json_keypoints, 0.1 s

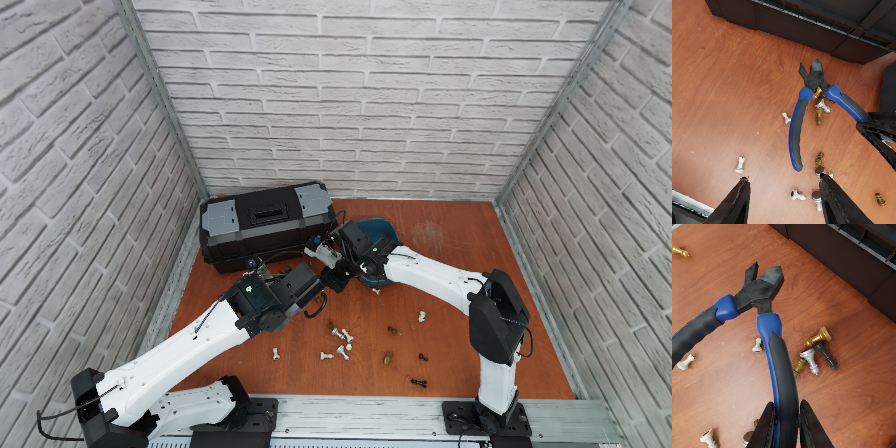R 304 102 137, 15 59 -79, 87 -46 -18, 18. L 200 196 214, 52 13 -85, 50 -85 17, 47. Camera -110 71 880, 63 0 -77, 1 -100 1
{"right": {"points": [285.9, 31.5, 232.8, 287.4, 110.8, 140.8, 320.6, 93.2, 134.0]}, "left": {"points": [138.4, 180.2, 315.1, 217.0, 167.7, 219.3, 183.8, 224.7, 208.0]}}

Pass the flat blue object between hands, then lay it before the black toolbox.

{"right": {"points": [287.5, 46.7, 252.5, 298.8, 129.3, 165.6, 316.6, 120.7, 162.1]}, "left": {"points": [140.7, 184.9, 311.1, 217.8, 174.4, 214.0, 184.9, 230.8, 204.2]}}
